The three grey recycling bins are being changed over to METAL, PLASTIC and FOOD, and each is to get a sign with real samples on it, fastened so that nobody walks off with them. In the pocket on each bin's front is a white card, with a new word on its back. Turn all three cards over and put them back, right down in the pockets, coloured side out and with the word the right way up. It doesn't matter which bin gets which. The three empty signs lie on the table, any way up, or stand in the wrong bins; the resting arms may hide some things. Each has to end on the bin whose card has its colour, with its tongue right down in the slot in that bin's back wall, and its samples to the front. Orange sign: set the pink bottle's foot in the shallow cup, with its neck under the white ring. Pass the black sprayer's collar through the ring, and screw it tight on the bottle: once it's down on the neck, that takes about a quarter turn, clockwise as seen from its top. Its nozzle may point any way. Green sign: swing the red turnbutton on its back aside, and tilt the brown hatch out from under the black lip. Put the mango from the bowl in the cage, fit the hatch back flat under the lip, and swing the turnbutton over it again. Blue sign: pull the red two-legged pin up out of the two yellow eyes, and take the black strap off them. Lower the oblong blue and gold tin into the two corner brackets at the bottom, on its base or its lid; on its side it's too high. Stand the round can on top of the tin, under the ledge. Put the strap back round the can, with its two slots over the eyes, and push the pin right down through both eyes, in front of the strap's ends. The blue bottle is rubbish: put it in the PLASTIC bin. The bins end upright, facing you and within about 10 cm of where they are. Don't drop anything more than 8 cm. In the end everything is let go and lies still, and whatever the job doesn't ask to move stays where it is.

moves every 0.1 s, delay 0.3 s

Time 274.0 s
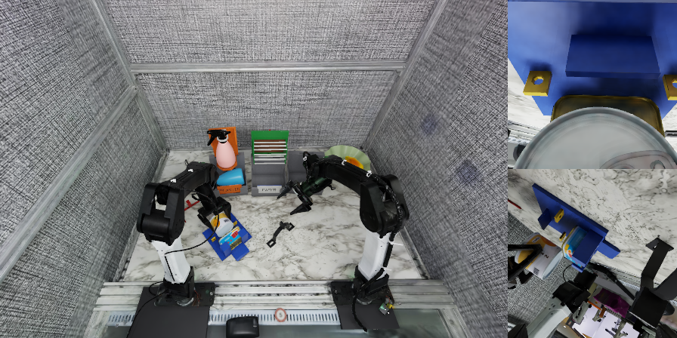C549 R531681364423557471561552440078 L470698348534586461575500566073

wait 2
L501503501
L503505502
L504507503
L505509504
L505509504
L505509504
L505512504
L505515504
L505515504
L505518503
L505521503
L504516502
L502511503
L502510503
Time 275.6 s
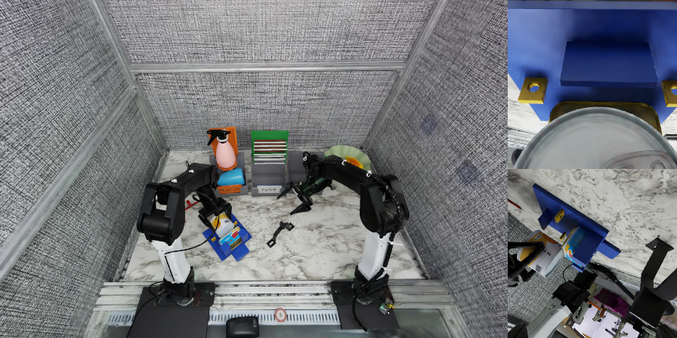C549 R531681364423557471561552440078 L470701348534586461576500565073

L501511502500499501490
L501513502
L501513502
L500512502
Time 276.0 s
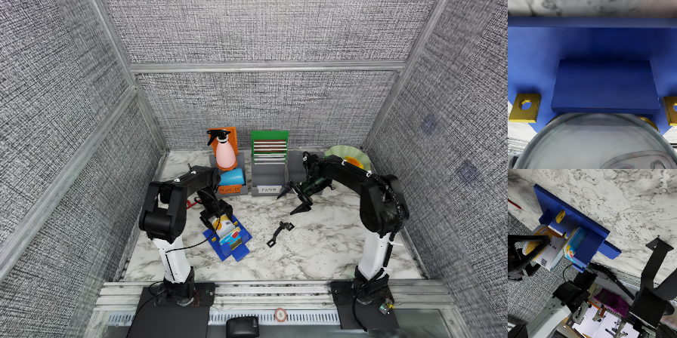C549 R531681364423557471561552440078 L471704348534586462576499565073

L499512502500499501490
L499512502
L499512502
L499510502
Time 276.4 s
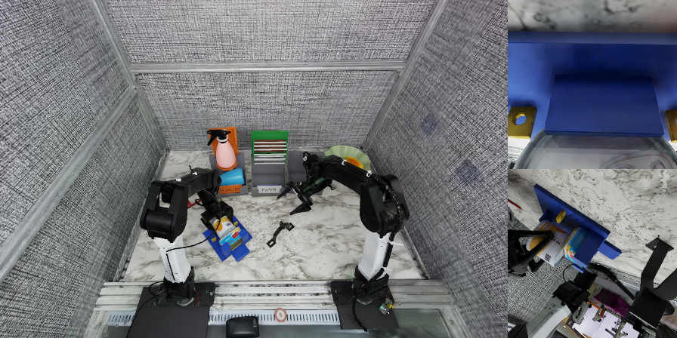C549 R531681364423557471561552440078 L471706348534586462576499565073

L499507502
L499505502
L499504502
L499504502
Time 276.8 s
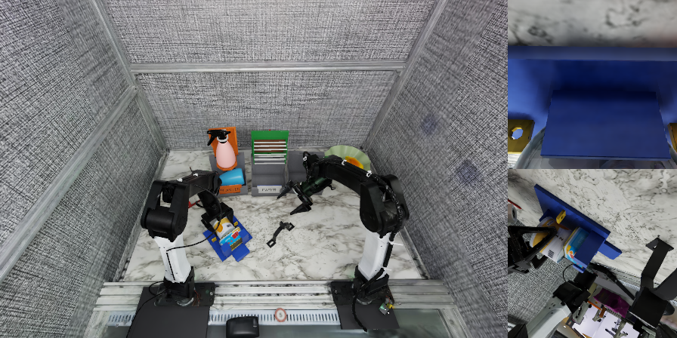C549 R531681364423557471561552440078 L471708348534586462576499565073

L499504502
L499504502
L499503502
L499501501
L499501501
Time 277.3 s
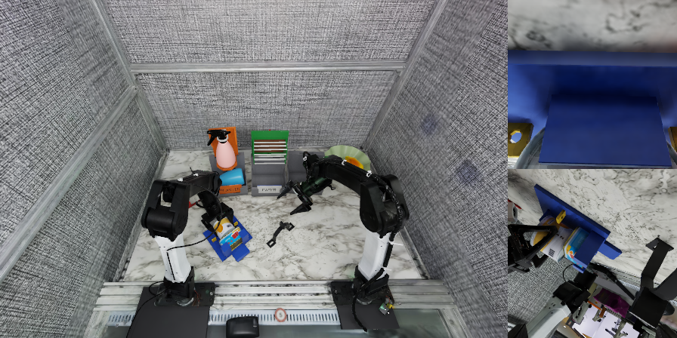C549 R531681364423557471561552440078 L471709348534586462575499566073

L499501502
L499501501
L499501501
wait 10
R515498501500506505500 L500501501501500501521
R529495502500511509500 L500501501501500501521
R526494502501510509500 L500501501501500501519
R527487505504512512500 L496490504
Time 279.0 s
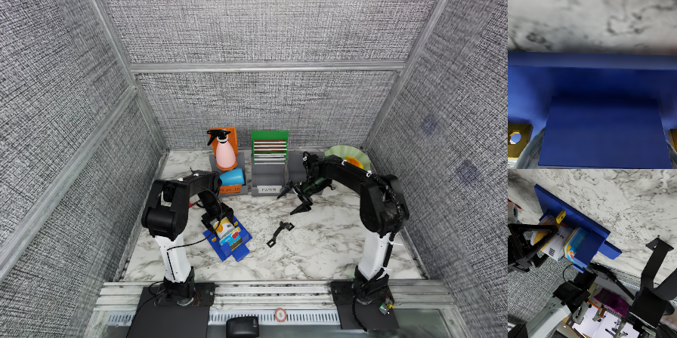C549 R531681364423557471560551439078 L471709348534586462575500566074

R527484504506512515500 L493480507
R521487500504509513500 L494480507
R512488504505505509500 L491475507
R500490503505500506500 L489472504498501499500
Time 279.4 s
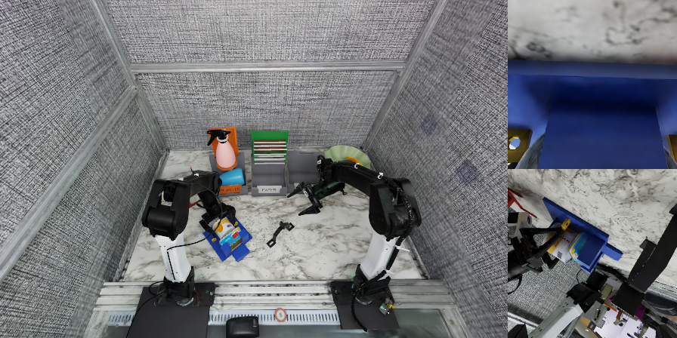C549 R543682363415550482547554430078 L471708350533587463575500566092

R495492500504498505500 L491466504498501499460
R496493499503499504500 L495463504498501499460
R496494500503499504500 L510465497498502500462
R497495499502499503500 L524468492499502501482
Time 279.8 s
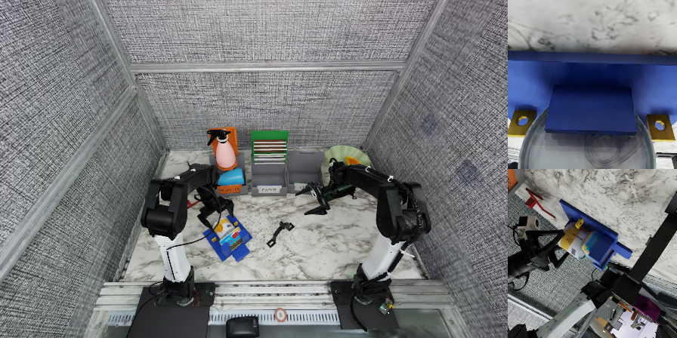C549 R548680365412546488540557428078 L469701355534587465574499567074

R498496499 L530471488499501502491
R499498499 L537476488501500503500
L540479491503498502500
L540481493504496502500
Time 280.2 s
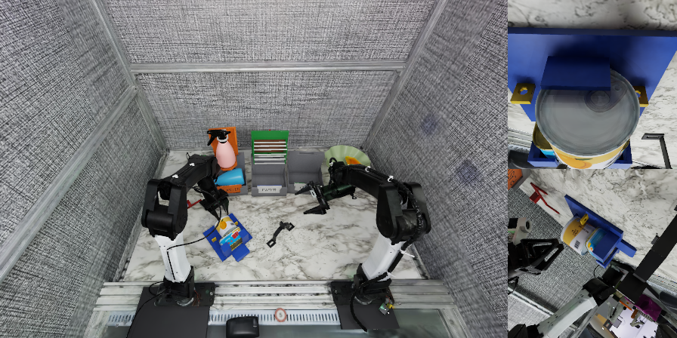C549 R547679365411543488538560430078 L475694355530588464576500564037

L542482496506496501500
L544483499508495501500
L543484501508496500500
L544485501508496501500
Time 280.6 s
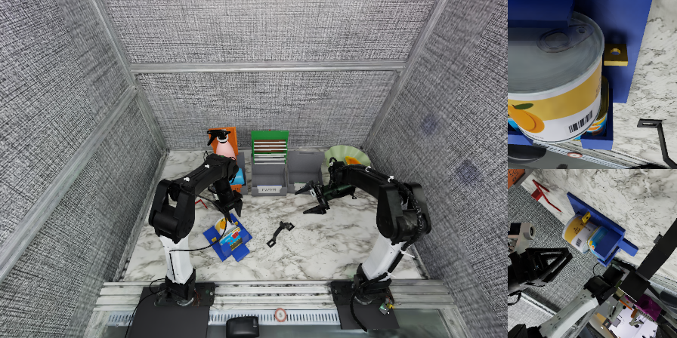C549 R547679365411543488538560430078 L488692351526590464577503564037

L543487502507496501500
L542490501506496502500
L542494500505496503500
L541495500505496503500
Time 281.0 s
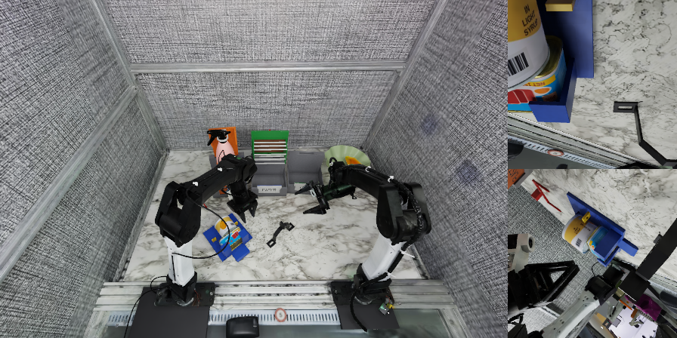C549 R547679365411543488538560430078 L502688351525592471577500564037

L539494501505496503500
L527494502504496502500
L522494502504496502500
L518495501503497502500
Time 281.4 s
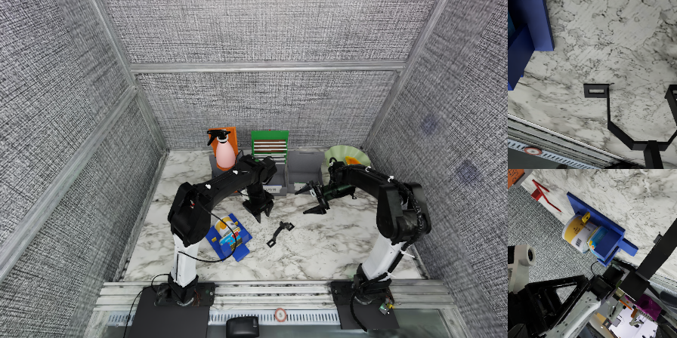C549 R547679365411543488538560430078 L514687349523594474577500564037

L518494501503498502500
L516495499
L512495498
L509495498501499501500
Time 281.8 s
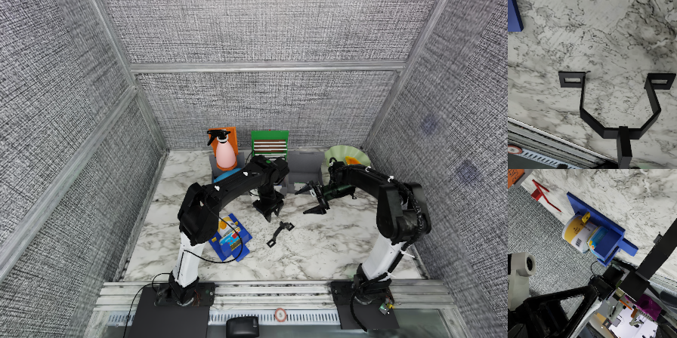C549 R547679365411543488538560430078 L522686350522595478575498566037

L508495498
L508495498502499501500
L509496498
L508496499
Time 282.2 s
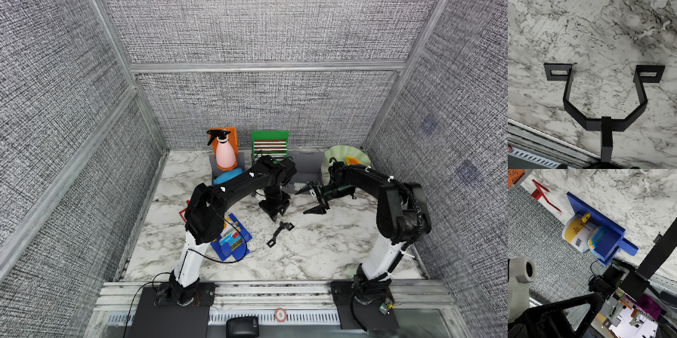C549 R547679365411543488538560430078 L525686350521595478575499567037

L505496499
L502496500
L500496499
L500496499
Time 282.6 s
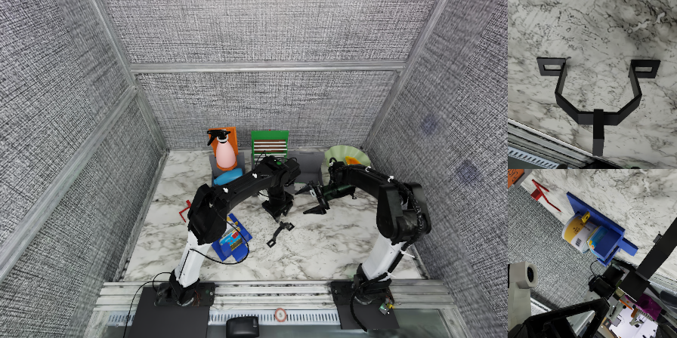C549 R547679365411543488538560430078 L528686350521596480574498567037

L501496499
L501496499
L501496499
L500498499
hold
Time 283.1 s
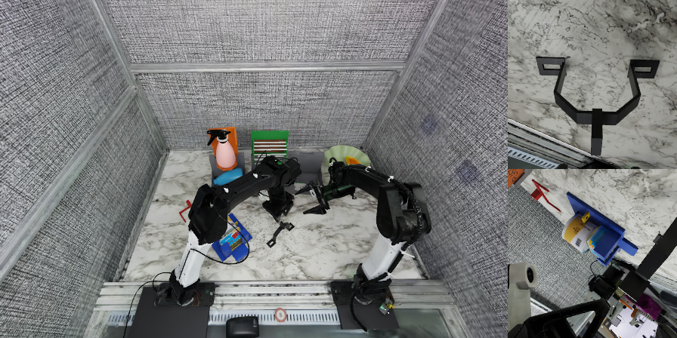C549 R547679365411543488538560430078 L528685350520596480574498567037

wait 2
L501507498
L503515497
L504521496
L505521497
L506517499
